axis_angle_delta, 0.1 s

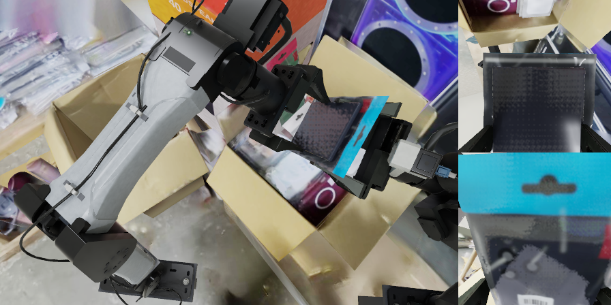R 213 -6 786, 15 94 30, 85 -28 45, 92. L 246 17 751, -6 -75 -65, 83 -40 39, 81. Camera -3 101 1200, 39 7 -92, 11 -99 -3

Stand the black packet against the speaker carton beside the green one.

right position: 0.1 0.3 -0.4; rotation: 0.36 0.23 -0.91 3.7; gripper: 9.2
left position: 0.0 0.0 0.0; rotation: 0.83 -0.55 -0.10 0.1; gripper: 6.8
